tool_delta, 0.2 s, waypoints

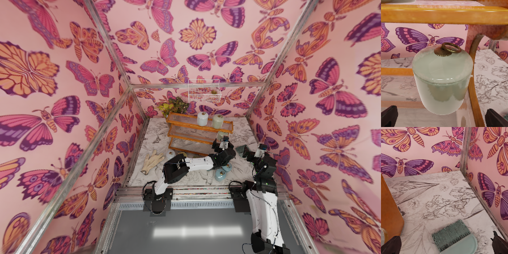R 419 666 344, 19 26 95, 98 0 -20, 94. L 228 687 420, 22 22 95, 97 2 -23, 93. Camera 893, -1 77 63, 100 1 0

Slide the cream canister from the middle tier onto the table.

R500499500501499500500 L509501517499499501501
